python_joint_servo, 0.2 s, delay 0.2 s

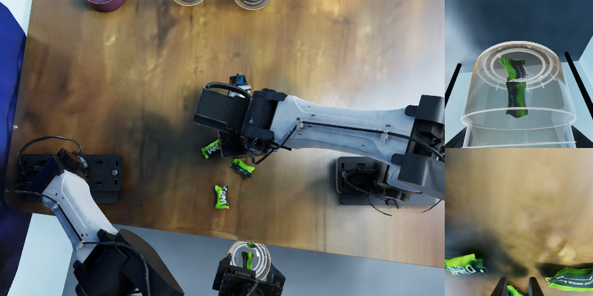R joints 73 97 53 -41 -11 65, 53 -22 21, -16 14 -98, 13 -98 -16, 21. L joints -127 136 98 -65 -23 64, -181 -42 -20, 43 -7 -90, 23 97 3, 81. Camera 2 2 864, 6 1 -100, 1 -100 -1
right.servo_j([1.282, 1.690, 0.930, -0.724, -0.187, 1.137])
right.gripper.move(0.021)
left.servo_j([-2.211, 2.375, 1.713, -1.129, -0.397, 1.118])
left.gripper.move(0.081)

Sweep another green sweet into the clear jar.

right.servo_j([1.293, 1.716, 0.949, -0.732, -0.194, 1.148])
right.gripper.move(0.020)
left.servo_j([-2.212, 2.377, 1.718, -1.141, -0.410, 1.113])
left.gripper.move(0.071)
